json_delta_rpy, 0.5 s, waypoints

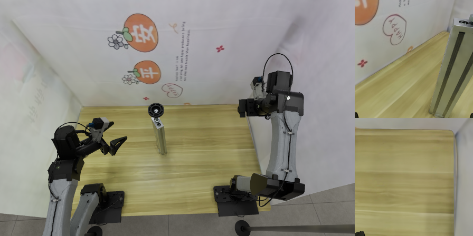R 275 -349 312, 47 2 -88, 1 -100 -2, 92. L 218 193 276, 61 -74 -29, -76 -65 3, 92. Camera -131 -25 949, 51 -3 -86, -5 -100 1

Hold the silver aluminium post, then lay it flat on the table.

{"left": {"position": {"x": -20.7, "y": -64.8, "z": -10.1}, "rotation": {"roll": -8.5, "pitch": -10.1, "yaw": -14.5}}}
